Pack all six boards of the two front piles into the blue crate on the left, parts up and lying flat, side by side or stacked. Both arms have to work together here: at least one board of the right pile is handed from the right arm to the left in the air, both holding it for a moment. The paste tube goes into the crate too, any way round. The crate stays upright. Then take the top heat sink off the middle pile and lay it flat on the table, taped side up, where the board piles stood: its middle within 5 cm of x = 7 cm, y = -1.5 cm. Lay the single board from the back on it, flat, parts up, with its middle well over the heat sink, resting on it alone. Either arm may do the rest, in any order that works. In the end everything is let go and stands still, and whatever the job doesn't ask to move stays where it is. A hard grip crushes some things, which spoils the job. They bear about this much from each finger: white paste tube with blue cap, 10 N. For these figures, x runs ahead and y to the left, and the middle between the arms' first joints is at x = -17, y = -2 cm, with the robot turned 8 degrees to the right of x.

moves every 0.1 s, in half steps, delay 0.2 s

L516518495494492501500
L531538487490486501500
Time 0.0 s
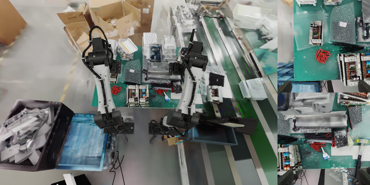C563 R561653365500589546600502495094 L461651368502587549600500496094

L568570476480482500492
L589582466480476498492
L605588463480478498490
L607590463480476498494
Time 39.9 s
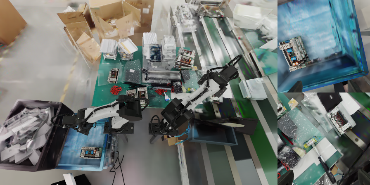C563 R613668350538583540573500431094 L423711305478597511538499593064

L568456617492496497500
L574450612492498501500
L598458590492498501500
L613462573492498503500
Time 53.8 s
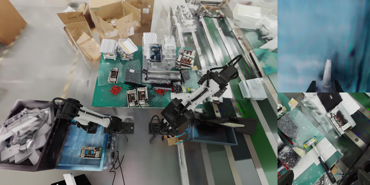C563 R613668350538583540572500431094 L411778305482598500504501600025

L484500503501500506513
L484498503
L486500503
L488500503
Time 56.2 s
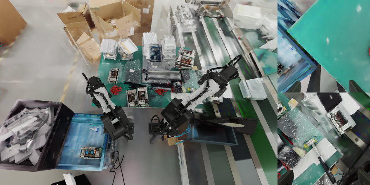C563 R613668350538583540572500431094 L451707344489598516575498566070

L644460518501532506500
L642460518501534506500
L642466520499536506505
L640468522499538508505
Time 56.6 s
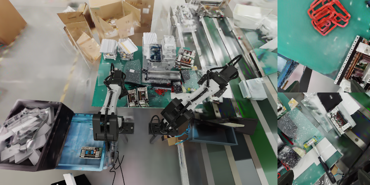C563 R613668350538583540572500431094 L479703350495598519592497540074

L637468524503536508506
L633468527505536506500
L611480527506528503500
L593494528508524503500
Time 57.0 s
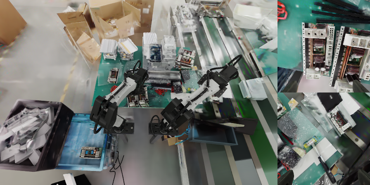C563 R613668350538583540572500431094 L505701354499598518599498514080

L550508518506512503500
L523514512506504503500
L505502512508498503500
L501496508508498503500
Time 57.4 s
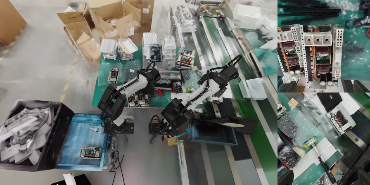C563 R613668350538583540572500431094 L514704355500599517600499506080

L496496504506498503500
L496496502504498504500
L494496501505498506500
L494496501505498506500
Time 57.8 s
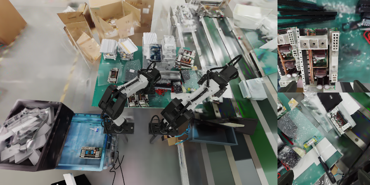C563 R613668350538583540572500431094 L514704356500598518600499506080

L494498501504498504500
L494498501
L494498499
L496498498
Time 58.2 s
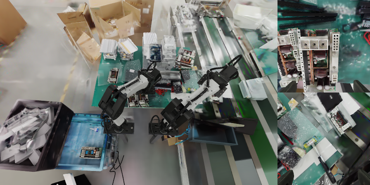C563 R613668350538583540572500431094 L514704356499598519600500506080

L498498496
L498498496
L498498496
hold
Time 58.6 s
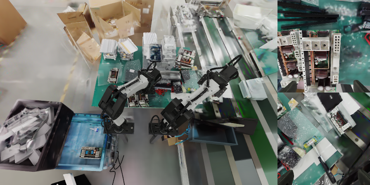C563 R613668350538583540572500431094 L514704356498598520600501507080

hold
L500496498
hold
L504522504502500498500
L511548509504500496500
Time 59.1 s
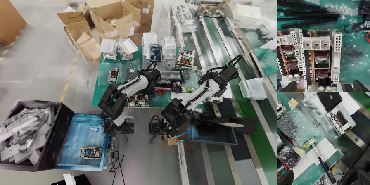C563 R613668350538583540572500431094 L513704356498598520600501507080

L506560505502500498500
L506556505500500500500
L509538509
L511526511
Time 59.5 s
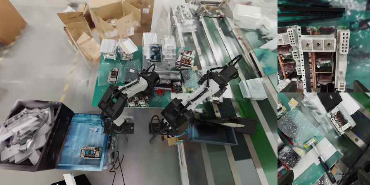C563 R613668350538583540572500431094 L512710355498598520600501507080

L509518509
L507516507
L505516506
L504516504
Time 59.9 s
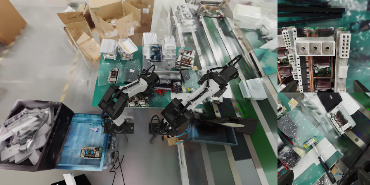C563 R613668350538583540572500431094 L513711355499598521600500507080

L504514504
L502508502
hold
hold
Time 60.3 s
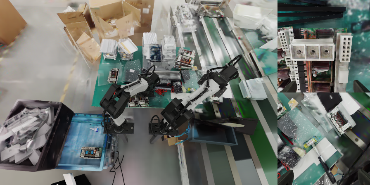C563 R613668350538583540572500431094 L513713356498598519600501507080

hold
hold
L500500500500498500460
L500500500500500500460
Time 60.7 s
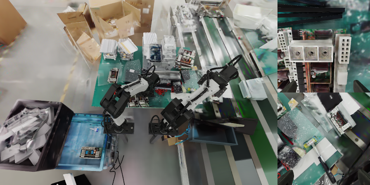C563 R613668350538583540572500431094 L514713356498598520600501507080

L500500500500500500460
L500500500500500500460
L500500500500500500460
L500500500500500500460
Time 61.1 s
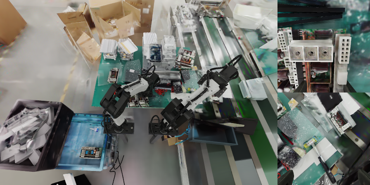C563 R613668350538583540572500431094 L514713356498598520600501507051

L491474491496498502490
L484446483493496507490
L465418487498480502490
L445392493504464498490
L398414485508454495490
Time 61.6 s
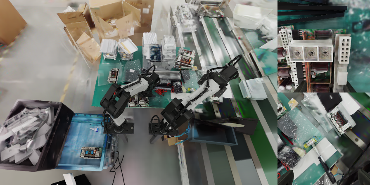C563 R613668350538583540572500431094 L513711355496598517600503509051

L355440474506448497490
L328474461502450502490
L321502447495456506490
L331508446494462505490
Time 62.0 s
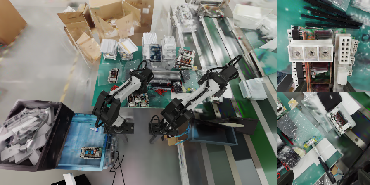C563 R613668350538583540572500431094 L495702354495598522594497534051

L339504454496468502490
L346502455500470502490
L352504457500472500490
L359510448502472500490
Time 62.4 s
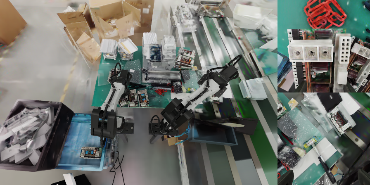C563 R613668350538583540572500431094 L466705348487598517579500561051

L363512446504472500490
L370514435508472501490
L374514433512472503490
L384520418512472505490
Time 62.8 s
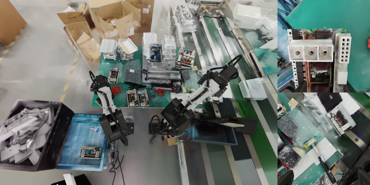C563 R613668350538583540572500431094 L441709335484598508559503581051

L394522407511472507490
L406528394509472507490
L412530385509470509490
L411532381509468513490
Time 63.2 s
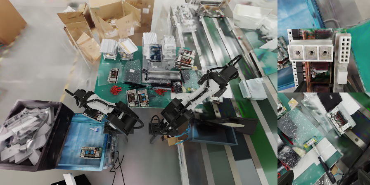C563 R613668350538583540572500431094 L424714316482598503533503594051

L407536380508464517490
L404556392506474524490
L403574402504480526490
L421600441502494528490
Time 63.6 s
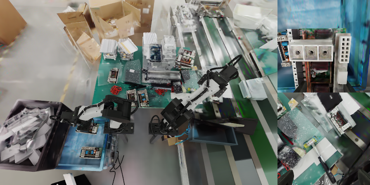C563 R613668350538583540572500431094 L414725292483599498504503600051

L431614472503504530490
L445618495502508528490
L446616499502508528490
L446606499502506528490
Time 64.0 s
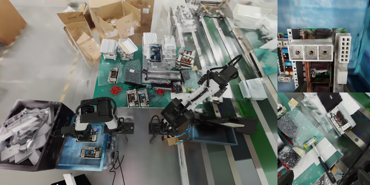C563 R613668350538583540572500431094 L413745287485599498501502600051

L448600499502506526490
L458580498502506524490
L466566499504506520490
L474546500504504518490
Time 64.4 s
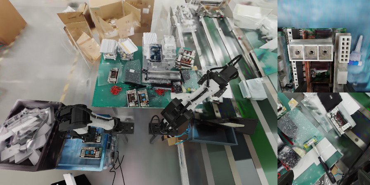C563 R613668350538583540572500431094 L415766288486599498502502600051

L484536499505504514490
L480516500505502512490
L478504500505502512490
L474496500505502512490
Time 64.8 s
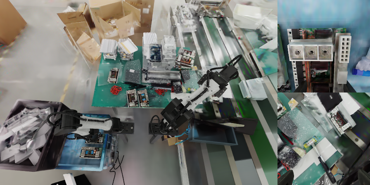C563 R613668350538583540572500431094 L417774288485599498502502600051

L478496500505502510490
L482496502505502508490
L484496501507502507490
L486498501505502508490
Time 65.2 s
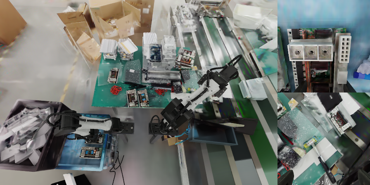C563 R613668350538583540572500431094 L415773288483598499502502600051

L488498501505502506490
L490498503
L496500502
hold
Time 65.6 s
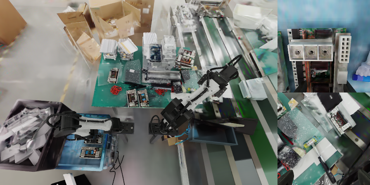C563 R613668350538583540572500431094 L414773288480598501503500600051

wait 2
L496508498
L492514497498500502490
L496520498
L500520498498500500490
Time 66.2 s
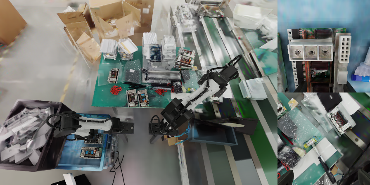C563 R613668350538583540572500431094 L414774288480598501503499600051

L500514498498500500518
L496506498498500500518
L494500497498500502516
L498502498
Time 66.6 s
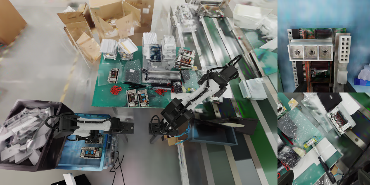C563 R613668350538583540572500431094 L414776288480598501503500600067

hold
hold
L520476502501500490500
L535448507503500484500
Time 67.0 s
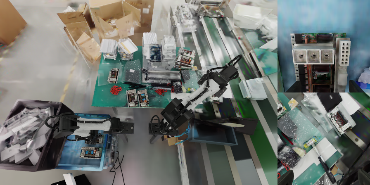C563 R613668350538583540572500431094 L413776288479598501503500600068

L551402508502500480500
L563370509504500480500
L585358513506502473500
L604362515507502467500
L598360518507510467500
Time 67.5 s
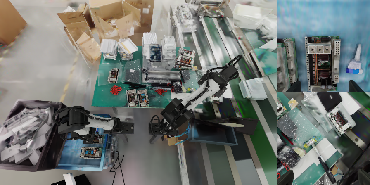C563 R613668350538583540572500431094 L412757287476597500503501600068

L594358520507518469500
L576364546506534475500
L560368571504544482500
L568396613504550482505
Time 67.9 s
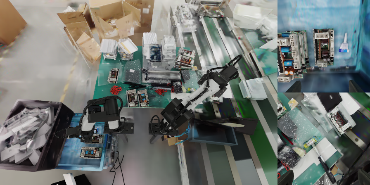C563 R613668350538583540572500431094 L416732287476597500509502600068

L574420638503552484505
L583442647501546484500
L581448642499538486500
L587450629495534490500
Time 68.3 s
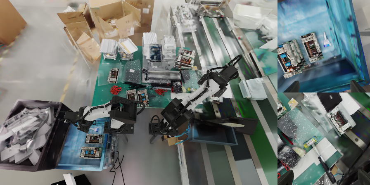C563 R613668350538583540572500431094 L421717310479597510544500590072

L592450616494532497500
L611456599494532499500
L622458584494532501500
L634464565496532500505
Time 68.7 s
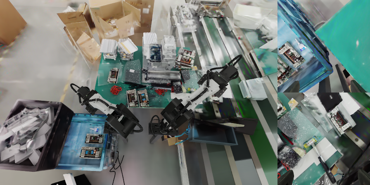C563 R613668350538583540572500431094 L436711335486598517570498571072

L641468554498532502505
L646476538496532504500
L649480529496532504500
L645484528496532504500
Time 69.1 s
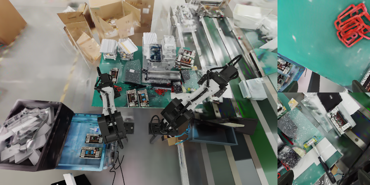C563 R613668350538583540572500431094 L462707349493597521589497546077

L639486528499532506500
L613496528503526506500
L593506530505520506500
L550516520505508506500
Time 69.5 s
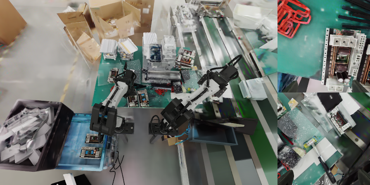C563 R613668350538583540572500431094 L489708353498598518598498518077

L523520514506500505500
L505508510508496503500
L497504506506496503500
L492506499503496506500
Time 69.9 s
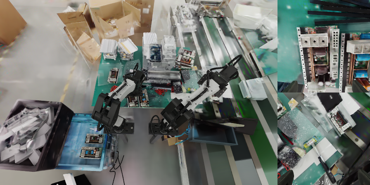C563 R613668350538583540572500431094 L495710355499598518599498514077

L492506495501496506500
L491506493501496508500
L489506493501496508500
L491506493501498506500
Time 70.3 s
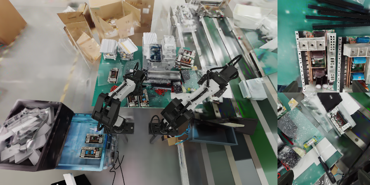C563 R613668350538583540572500431094 L495710356499598520599498515077

L494504495
L496500496
hold
hold
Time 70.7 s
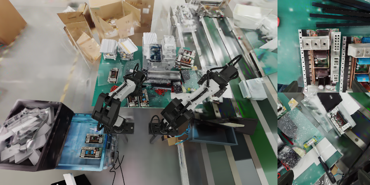C563 R613668350538583540572500431094 L494711355497598519599500516077

hold
hold
L505522506504500498500
L507548513508498495500
L503560508504498498500
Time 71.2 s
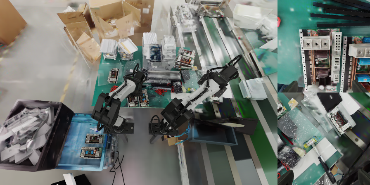C563 R613668350538583540572500431094 L494713355496598520599501516077

L503556506500498500500
L505534510
L505516512
L505506512
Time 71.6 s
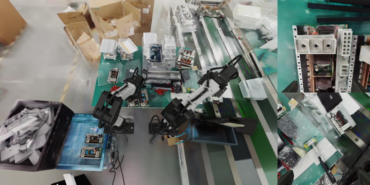C563 R613668350538583540572500431094 L493721354496598519599501517077

L503506508
L500506504
L500506504
L500506502
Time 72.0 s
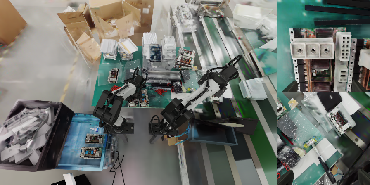C563 R613668350538583540572500431094 L494721355497598520599500517077

L500504500
hold
hold
hold
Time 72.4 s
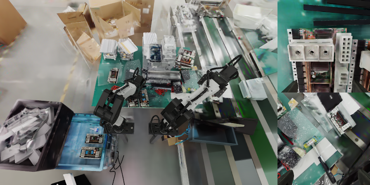C563 R613668350538583540572500431094 L494722355496598520599501517077

L500500502500500500460
L500500500500500500460
L500500502500500500460
L498500500500500500460
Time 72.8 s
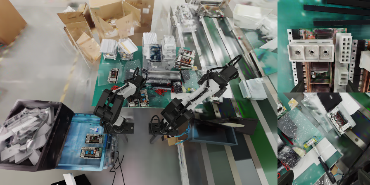C563 R613668350538583540572500431094 L494722355496598520599500517051

L498500500500500500460
L498500500500500500460
L493474489494498503490
L486448477490496505490
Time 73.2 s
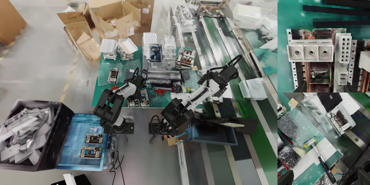C563 R613668350538583540572500431094 L494722355496598520599500517051

L466414481494480503490
L445386487502462500490
L402404482508454497490
L367438467504452500490
L345472447496454502490
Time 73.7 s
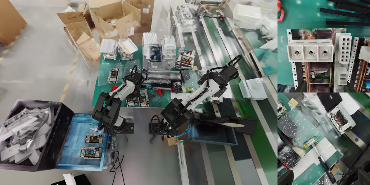C563 R613668350538583540572500431094 L484709355494598521594498535051

L346494435492462503490
L353502428492466501490
L362500432496468498490
L371502427500468498490
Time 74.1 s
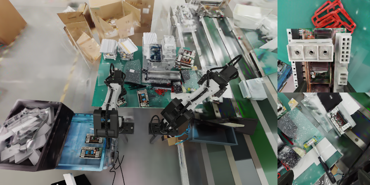C563 R613668350538583540572500431094 L459708349486597517579501561051

L379506422502468498490
L390512411504468498490
L396514407508468499490
L403518402510468503490
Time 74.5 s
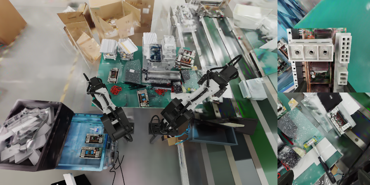C563 R613668350538583540572500431094 L434711330483598507554503584051

L409524397511470507490
L416530389509468509490
L418534383509464511490
L414540383509460515490
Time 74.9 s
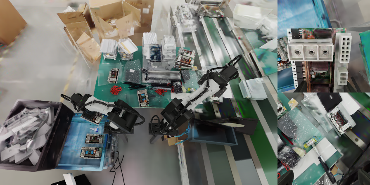C563 R613668350538583540572500431094 L422715311482598502530503595051

L408546386508460519490
L412574413506478524490
L418598437502494526490
L437616471502506526490
